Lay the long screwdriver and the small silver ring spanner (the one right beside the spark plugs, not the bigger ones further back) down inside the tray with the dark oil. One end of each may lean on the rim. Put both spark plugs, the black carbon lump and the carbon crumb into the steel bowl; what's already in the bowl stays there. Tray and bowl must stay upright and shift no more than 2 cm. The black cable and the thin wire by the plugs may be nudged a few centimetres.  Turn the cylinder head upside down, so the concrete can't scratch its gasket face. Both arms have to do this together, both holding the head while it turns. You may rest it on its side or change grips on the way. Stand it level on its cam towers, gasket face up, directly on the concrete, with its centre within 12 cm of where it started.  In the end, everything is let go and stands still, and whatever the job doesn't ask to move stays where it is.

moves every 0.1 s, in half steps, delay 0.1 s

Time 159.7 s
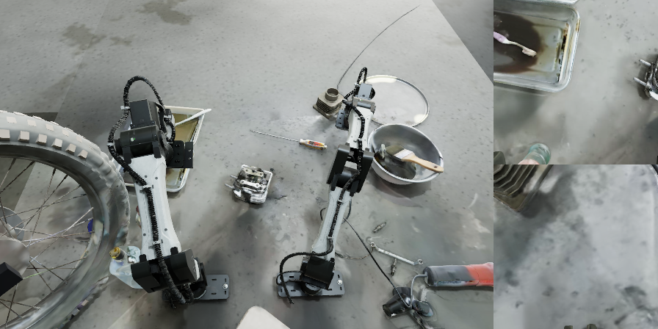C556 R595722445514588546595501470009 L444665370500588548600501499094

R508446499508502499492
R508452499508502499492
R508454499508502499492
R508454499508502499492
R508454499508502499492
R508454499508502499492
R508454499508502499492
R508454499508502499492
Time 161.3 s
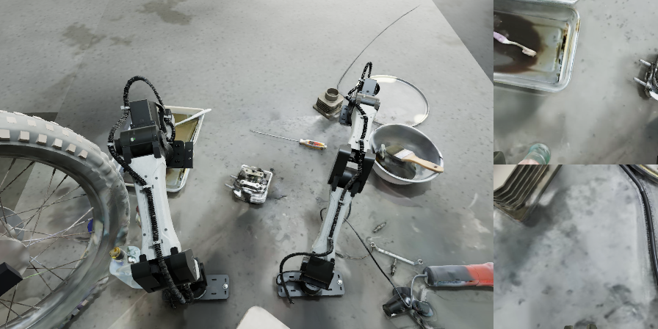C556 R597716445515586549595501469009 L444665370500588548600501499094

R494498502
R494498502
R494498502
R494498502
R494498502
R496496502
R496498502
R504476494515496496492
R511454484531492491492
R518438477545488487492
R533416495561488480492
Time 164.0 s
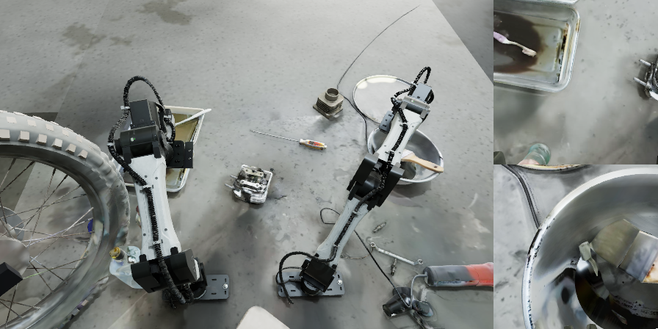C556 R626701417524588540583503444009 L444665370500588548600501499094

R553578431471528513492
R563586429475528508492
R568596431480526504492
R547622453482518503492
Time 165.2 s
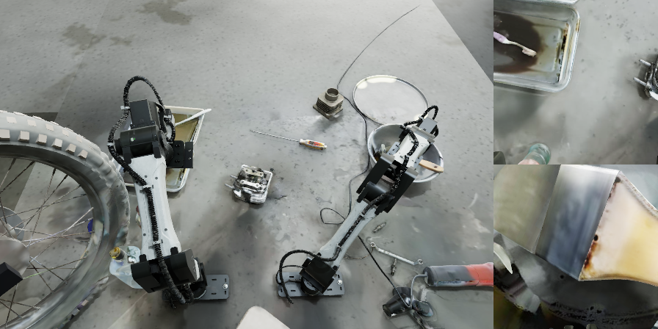C556 R638730404523594526574501432009 L444665370500588548600501499094

R504568500493504499492
R499576494491504499492
R499572494489504500492
R496570491488504503492
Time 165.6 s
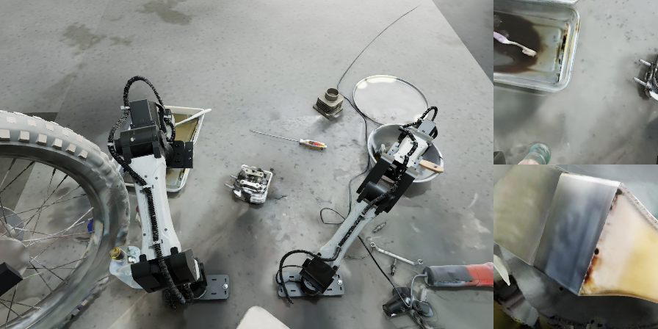C556 R638732405524593528574501432009 L444665370500588548600501499094

R499562492490504502492
R499562492490504502514
R497562493490504502512
R495562493488502503510
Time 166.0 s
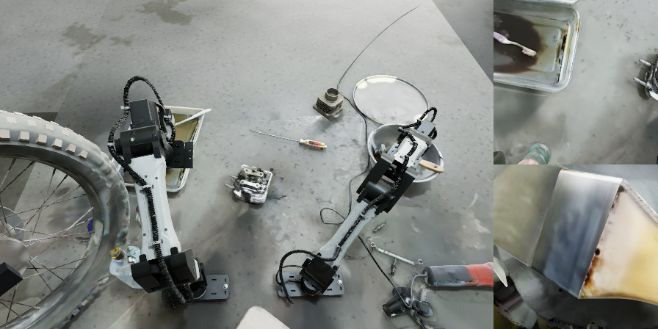C556 R639732405525593528574501432020 L444665370500588548600501499094

R494562492488502503500
R494562492488504503500
R496564491488504503500
R489552496490500502500
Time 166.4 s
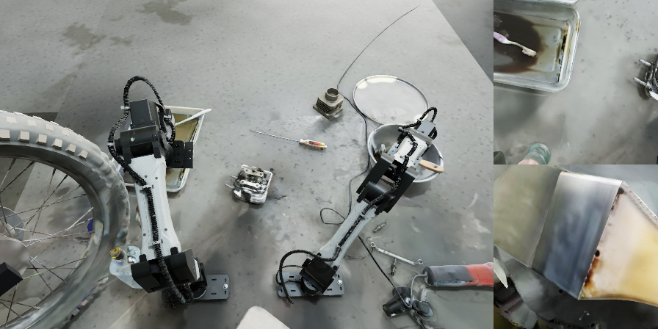C556 R639732405525593528574501432020 L444665370500588548600501499094

R485542500491498504500
R487542499491498504500
R487542499491500504500
R487542499490500502500
R488542498490500502500
R488542498490500502500
R487542499491500504500
R487542499491500504500
R487542499491500504500
R487542499490500502500
R488542498490500502500
R488542498491500504500
R489542496491500504500
R491542495493500503500
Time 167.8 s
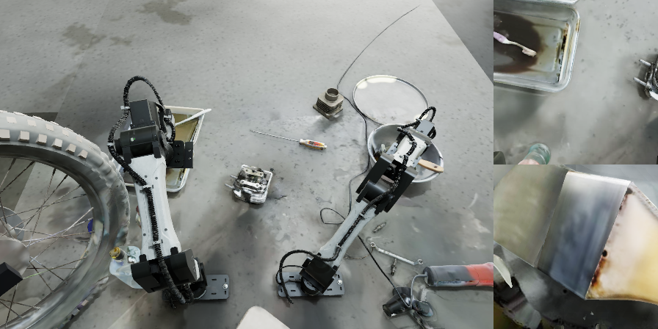C556 R638732406525593528574501433020 L444665370500588548600501499094

R500500500500500500500
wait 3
R497478499
R496454495
R493412490
R490376487
R478364455497496499513
R466368425494492501513
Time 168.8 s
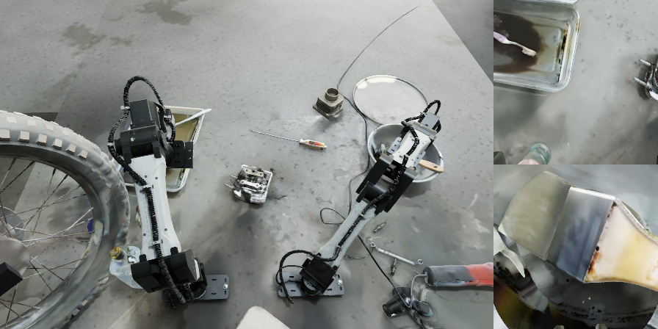C556 R638719406526592529574501433025 L444665370500588548600501499094

R454412402486488504508
R455460391481486506500
R456506388478484509500
R469526422481486511500
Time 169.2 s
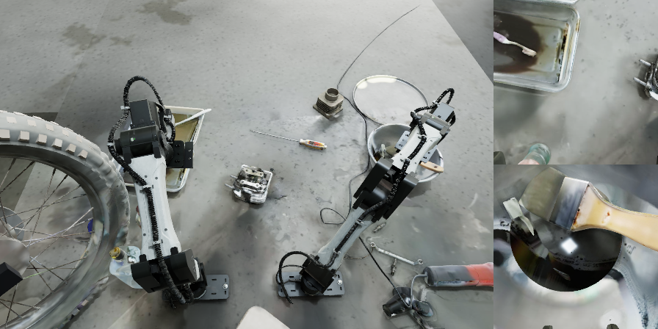C556 R632704392525593527577497437033 L444665370500588548600501499094

R472522429483484507500
R474508429488482503500
R464504411486482504500
R479492435494486501500
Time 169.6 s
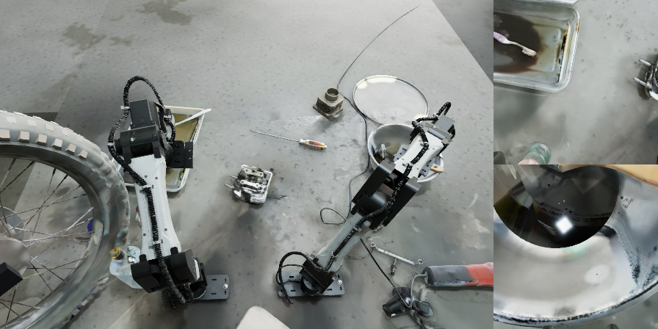C556 R627708380520596519582495442033 L444665370500588548600501499094

R480492439496486500500
R474504430493486503500
R465512415490486507500
R478506438493490505500
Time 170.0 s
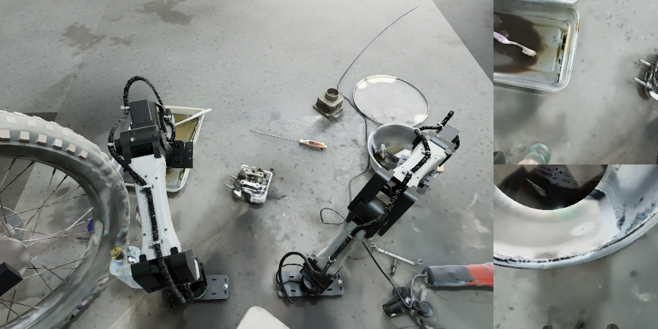C556 R624706369519597517584493447033 L444665370500588548600501499094

R476502439495488504500
R466506432494488507500
R458512413491488510500
R470508435493490509500
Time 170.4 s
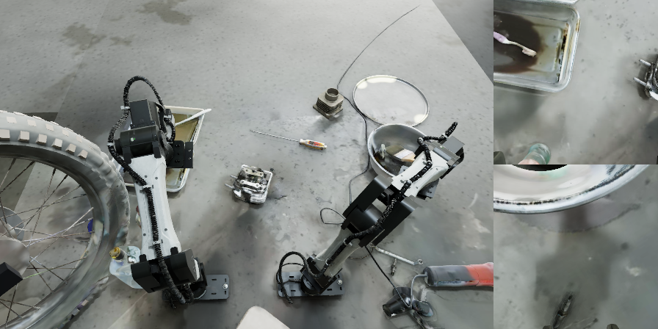C556 R622706360519597515586491449033 L444665370500588548600501499094

R466508436493488509500
R459512430492486512500
R451516412490486513500
R461510434492490512500
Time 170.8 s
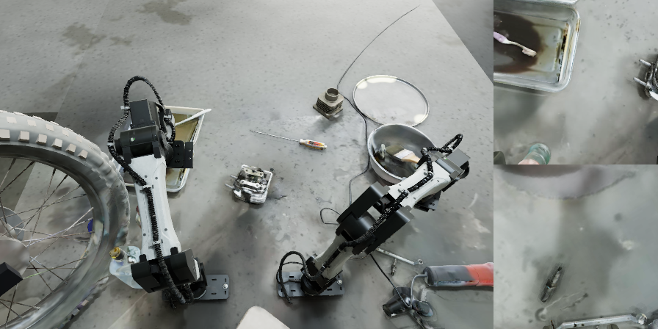C556 R620705350518598513587490452033 L444665370500588548600501499094

R459512435495492513500
R455516430494494516500
R451520412495496518500
R458514433496498515500
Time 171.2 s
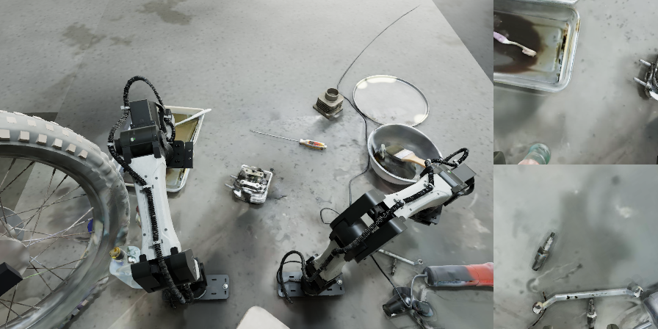C556 R616705337515598510588491453033 L444665370500588548600501499094

R455514437497496514500
R450518434496496517500
R445522417495498519500
R453518437496498517500
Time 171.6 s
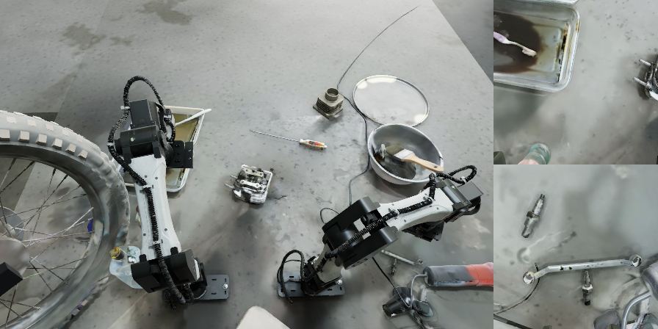C556 R613705325513599507587492452033 L444665370500588548600501499094

R455524441499496518500
R455534437497496519500
R452542423498500520500
R466556445499498518500
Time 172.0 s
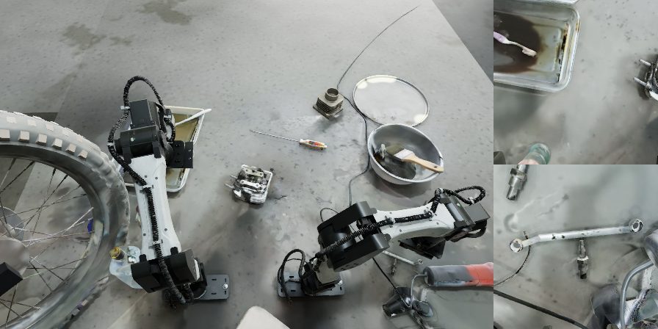C556 R610708316510599506586494450033 L444665370500588548600501499094

R481562476499494513500
R495566498502492510500
R505562502503494507500
R508560503503496507500
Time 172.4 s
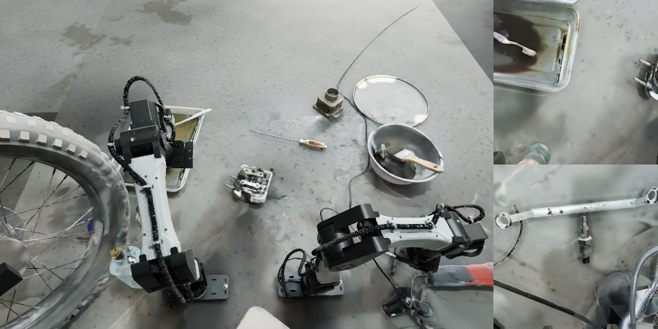C556 R608714310506600504587497450033 L444665370500588548600501499094

R503556503503496507500
R500550504501498508500
R497548503502498510500
R494546502502498510500
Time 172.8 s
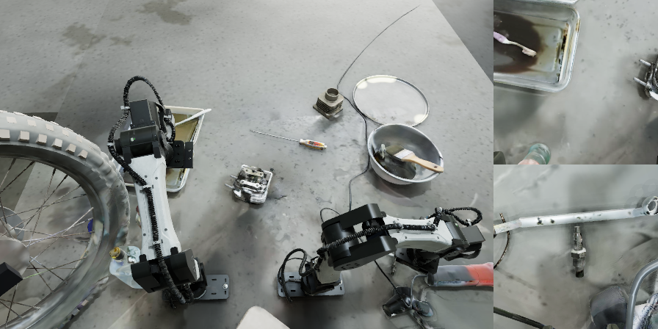C556 R610718311508600504587496451033 L444665370500588548600501499094

R491546504502498510500
R490546502503498512500
R488542503503498512500
R488538503503498512500
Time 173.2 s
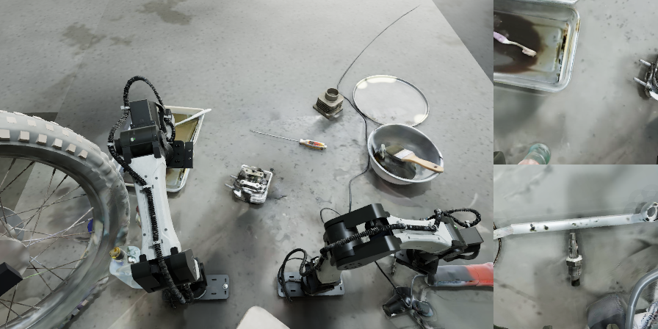C556 R612721311508600504587495451033 L444665370500588548600501499094

R484532503503500512500
R484530503503500512500
R481530502501500513500
R479530502502500514500
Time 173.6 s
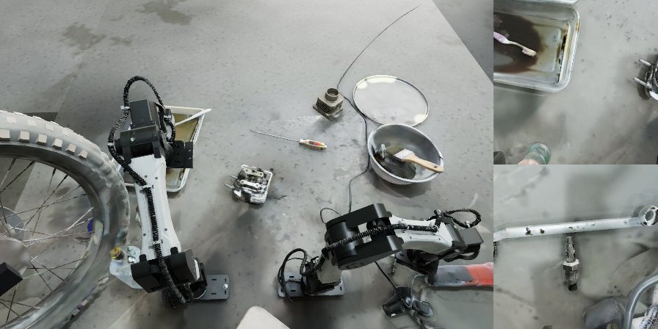C556 R612722311509600505587494451033 L444665370500588548600501499094

R479530502502500514500
R479530502502500514500
R479530502502500514500
R479528502502500514500
R479528502502500514500
R481524502503500512500
R484518503501500508500
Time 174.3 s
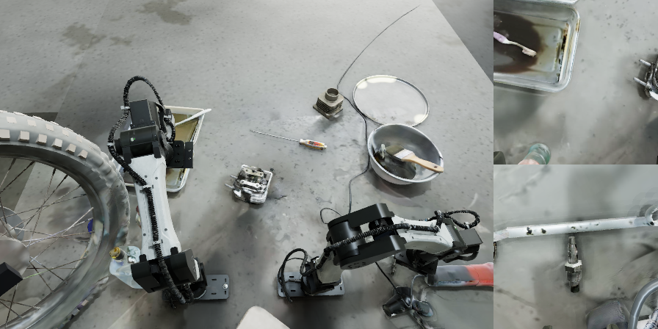C556 R612723311507600504587496451033 L444665370500588548600501499094

R486518504503500507500
R486516504503500507500
R486516504503500507500
R486516504503500507500
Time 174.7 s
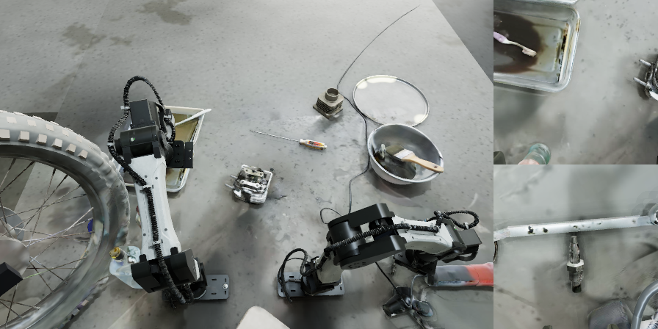C556 R611724311506600504587497451033 L444665370500588548600501499094

R486516504503500507500
R486514504503500507500
R488514503503500507500
R486514504503500507500
R488514503503500507500
R488514503503500507500
R488514503503500507500
R488514503503500507500
R486540504504498509500
R486564502506496513500
R489578500505494511500
R502576499504492505500
R510556502504494498500
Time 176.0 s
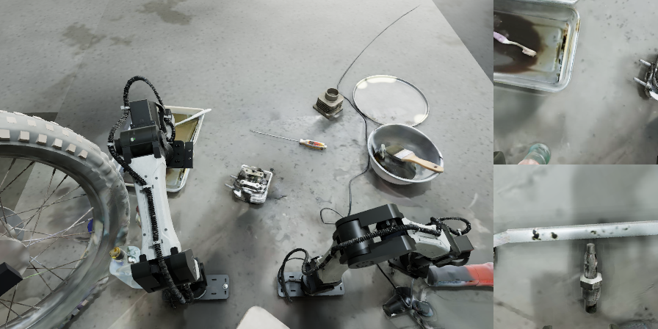C556 R608734311499600506588504453033 L444665370500588548600501499094

R512544503503494497500
R511534506502496495500
R505532507
R501534506
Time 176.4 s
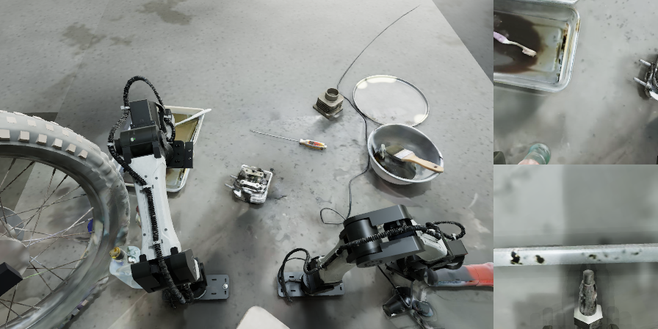C556 R610740311501600506589502454033 L444665370500588548600501499094

R499534507
R496530506
R497530503
R497528503
R498528505501498502467
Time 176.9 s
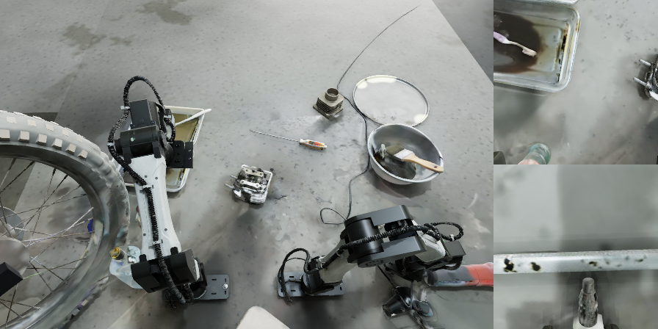C556 R610741311501600506589502454033 L444665370500588548600501499094

R498528505501498502467
R487528506502498506486
R486528504501498508486
R485528504501498508486
R492514501500498504490
R497500499498500501490
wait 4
R497470503498502501490
R495440509496504502490
R496398515
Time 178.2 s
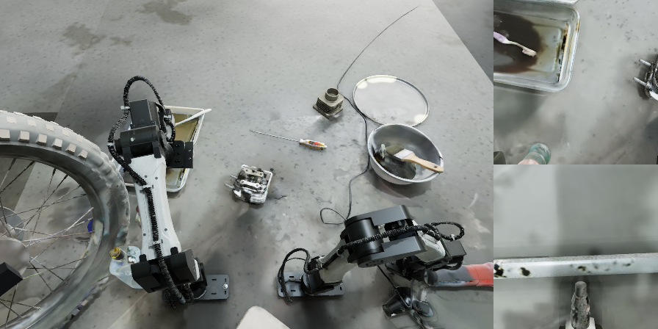C556 R610740311502600506589501454014 L444665370500588548600501499094

R502360521
R505360541498506501490
R495378559498508510490
R486418574499512513490
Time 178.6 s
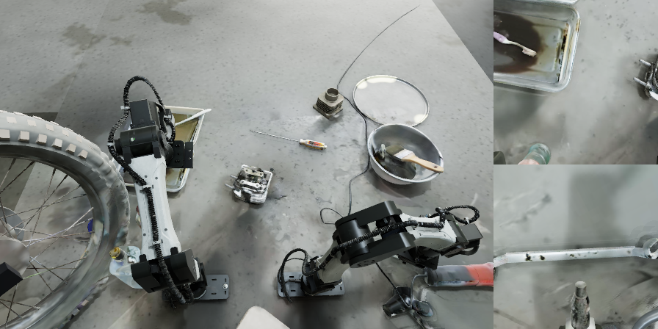C556 R616721319507599508589497454014 L444665370500588548600501499094

R487446575502516514490
R490468574504520514490
R492480553503518512490
R504478559506518504490
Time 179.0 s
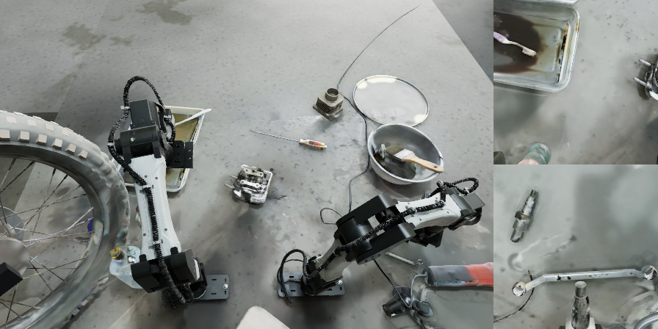C556 R616714329505600508587500452014 L444665370500588548600501499094

R511478567507518501490
R523476584507518497490
R518480568506514499490
R520480567504518498490
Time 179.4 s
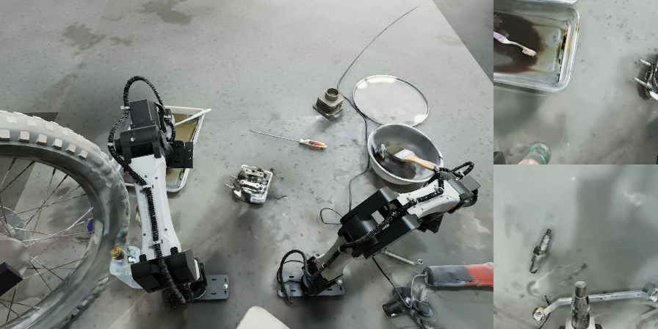C556 R618712340506599510585500447014 L444665370500588548600501499094

R522480571501520497490
R523478575500518496490
R521480578500518496490
R523480573500520496490
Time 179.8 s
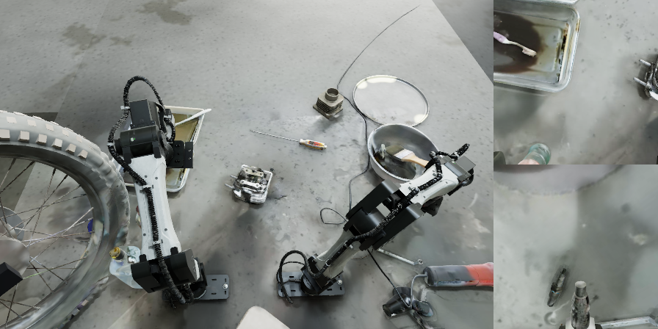C556 R622710354509599514582501442014 L444665370500588548600501499094

R528482575499522494490
R520486550498518494490
R518490551498518494490
R519490555498518494490
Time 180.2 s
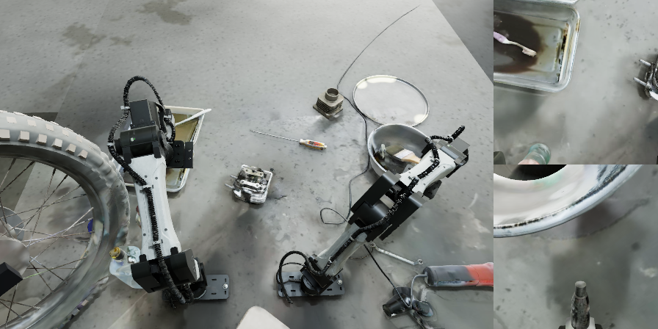C556 R625709364511598516578501438015 L444665370500588548600501499094

R526488576501518493490
R520492557499514494490
R517496556502516495490
R519496559504518494490
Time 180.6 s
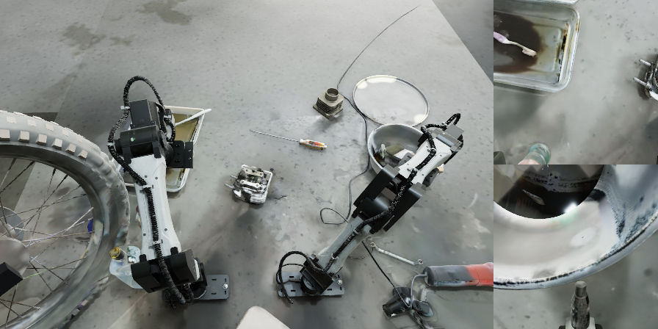C556 R627708375513598518575502434015 L444665370500588548600501499094

R525496578508518492490
R520498567506514493490
R519500570508514492490
R523502573509516490490
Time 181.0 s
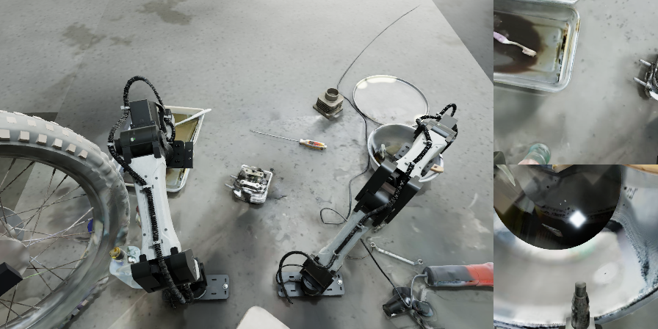C556 R629709387515597521571504430015 L444665370500588548600501499094

R526502587512518488490
R522502571509514490490
R524514570509516490490
R527526569507516491490
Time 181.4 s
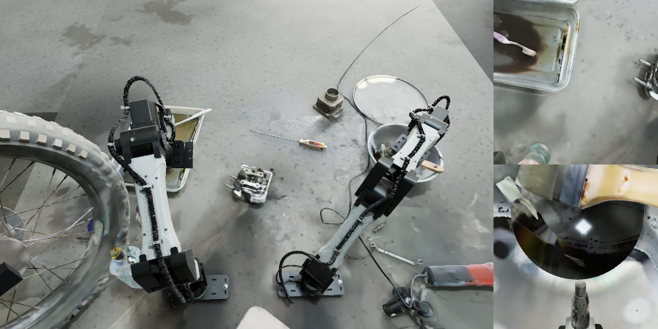C556 R630711398516596525568507427015 L444665370500588548600501499094

R531538576507516491490
R523560560503512492490
R518574538498510496490
R516580517494508496490
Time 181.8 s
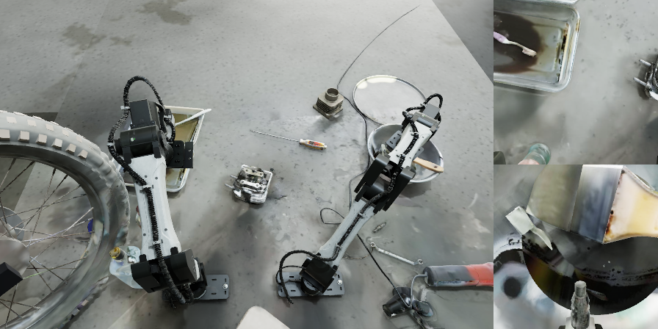C556 R631720406517595525565509425015 L444665370500588548600501499094

R520564511496508495490
R516570506496506495490
R516568506497506493490
R516562506499504492490
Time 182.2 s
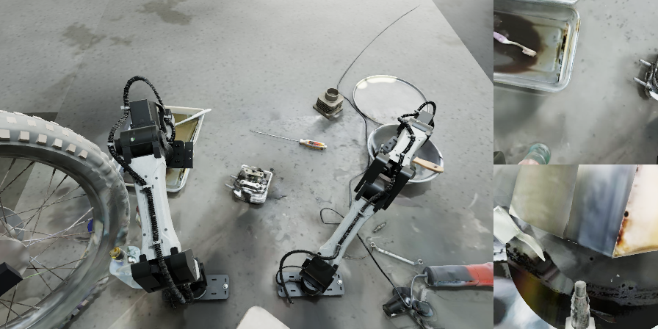C556 R631728406515596523564508424015 L444665370500588548600501499094

R517556508501504491490
R517546510501504491490
R517540510501504491490
R517536508501504491490
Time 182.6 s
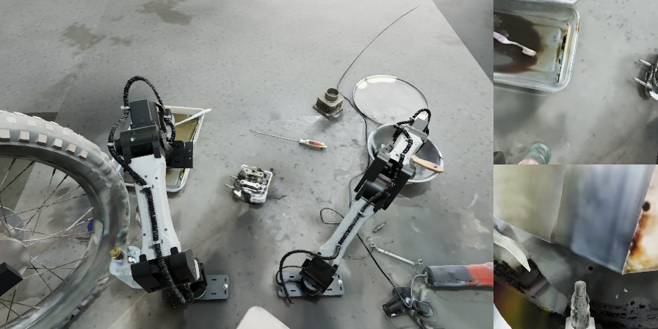C556 R631736406515596523564508424015 L444665370500588548600501499094

R513532505499504492490
R512526503499504492490
R512518503497504493490
R512518503497504493514
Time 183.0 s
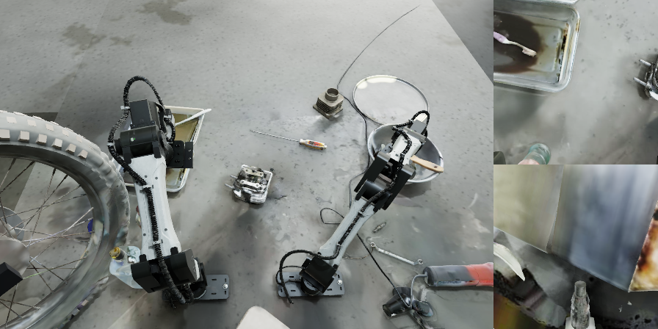C556 R632737407516596524564509424015 L444665370500588548600501499094

R512518503497504493512
R512518503497504493510
R510520498496504495500
R510520498496504495500
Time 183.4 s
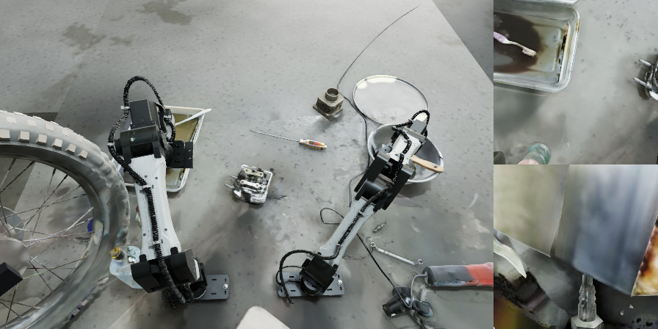C556 R632737407517595525564508424026 L444665370500588548600501499094

R508518499496504495500
R509502501499502494500
R512490503502498495500
R510490502
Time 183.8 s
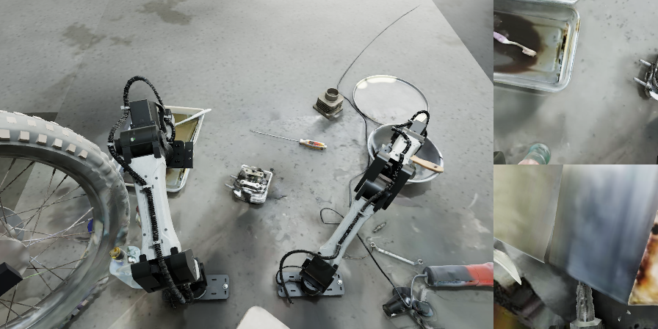C556 R633738407518595524564508423026 L444665370500588548600501499094

R510490502
R509490505
R509490505
R509490505
R509490505
R509490505502498495500
R509490505
R507490506
R507490506
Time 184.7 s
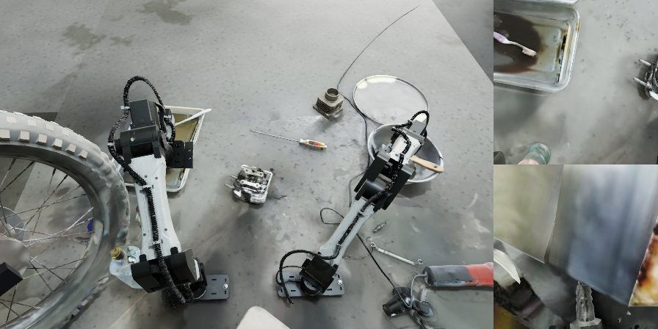C556 R633738407518595524564507424026 L444665370500588548600501499094

R507490506
R509490505
R509490505
R508466503502500495500
R505442502504500494500
R504398498505500491500
R499358494505500491500
R491328478507500491507
R490348476507500491507
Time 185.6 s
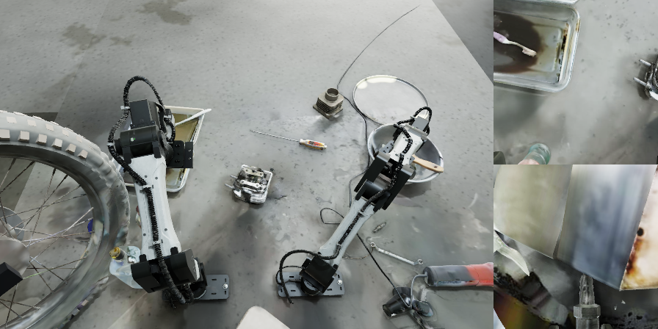C556 R633729408519595525564508424028 L444665370500588548600501499094

R480346459507500491505
R470382441502500495500
R462412421497502497500
R454436404492502501500
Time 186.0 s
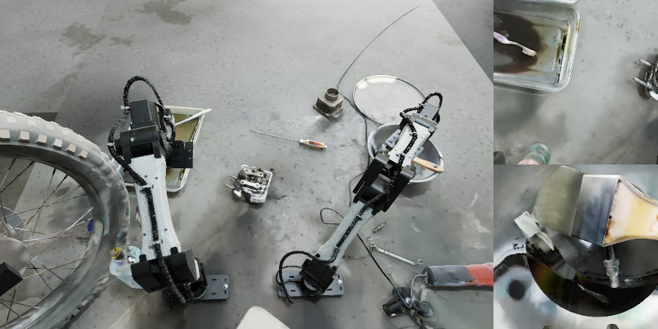C556 R629713403521594528565508424033 L444665370500588548600501499094

R458454398491504499500
R462464401493504499500
R464468400495504498500
R482466434499502494500
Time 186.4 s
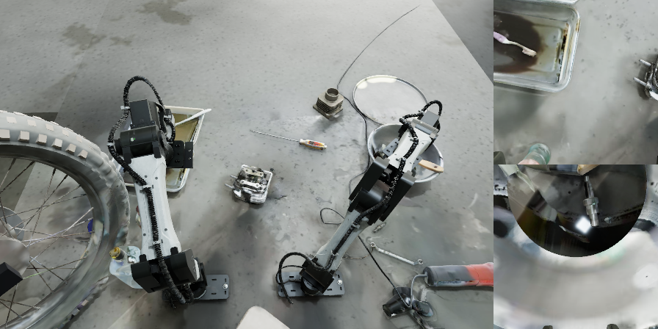C556 R621711387517596521563506423033 L444665370500588548600501499094

R487464438501504491500
R483466435501504491500
R469472418498506494500
R480468434499504492500
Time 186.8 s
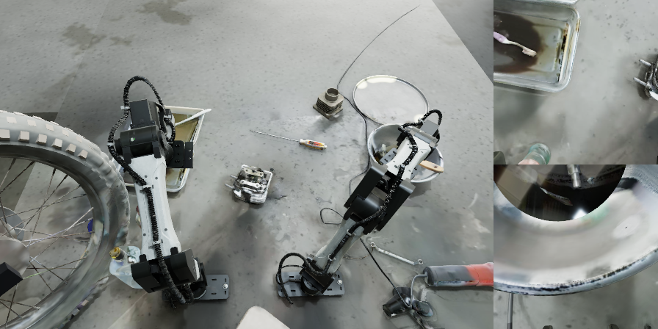C556 R617711379516597519562505422033 L444665370500588548600501499094

R482466434501504491500
R478474429499504492500
R468482411496506495500
R480478433498506494500
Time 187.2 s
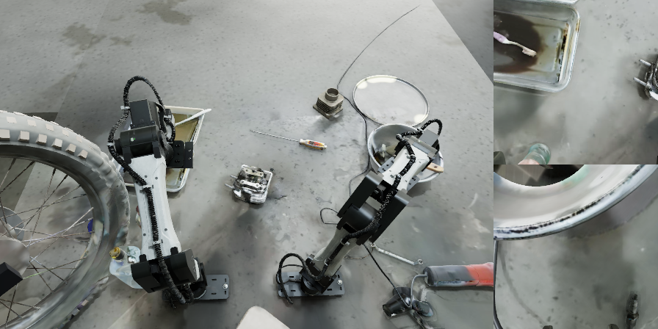C556 R611710367516597517560504420033 L444665370500588548600501499094

R480478434498506494500
R473484427496508495500
R460492408493510499500
R473486427494508496500
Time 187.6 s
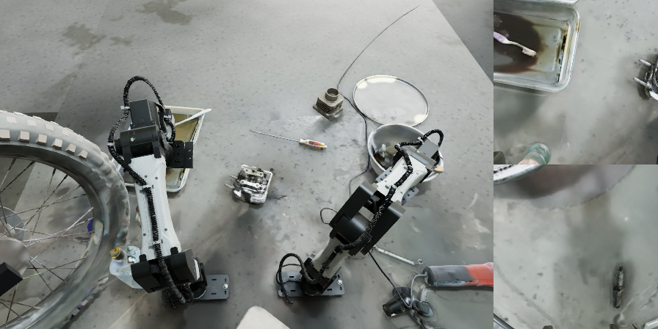C556 R607710358516598515557503418033 L444665370500588548600501499094

R474492429495508498500
R469506422493510499500
R460520406490512502500
R478532433493510499500
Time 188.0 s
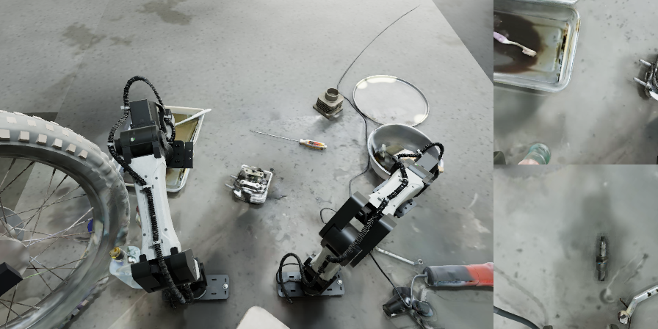C556 R602712347515598512553502415033 L444665370500588548600501499094

R498538464496504495500
R512544488
R520540496499500494500
R521534498499502494500
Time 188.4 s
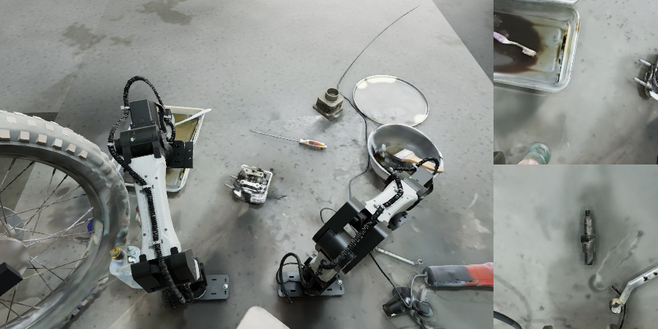C556 R601717344515598510552501415033 L444665370500588548600501499094

R518532497
R514528496
R513524494
R512522493
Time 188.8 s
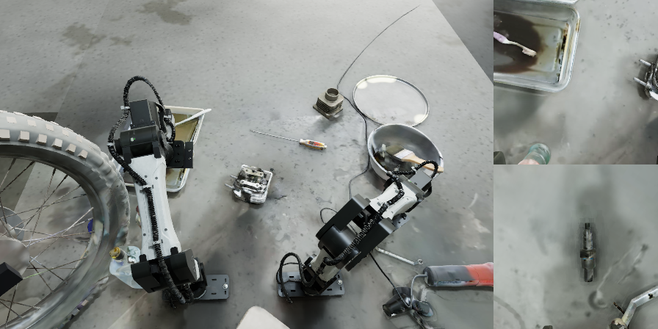C556 R603722345516598511552501414033 L444665370500588548600501499094

R509522492
R509524492
R507520491
R504514489
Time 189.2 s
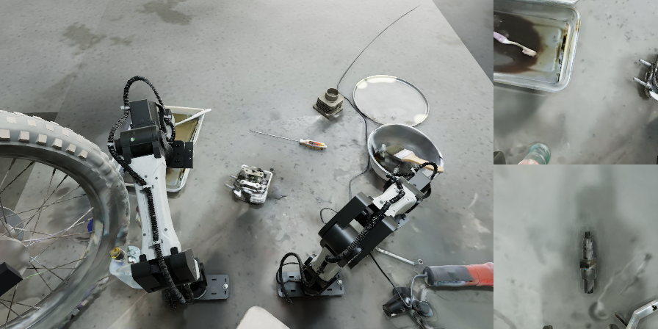C556 R604725345516598511552501414033 L444665370500588548600501499094

R504508489
R503506488
R501508487
R501508487
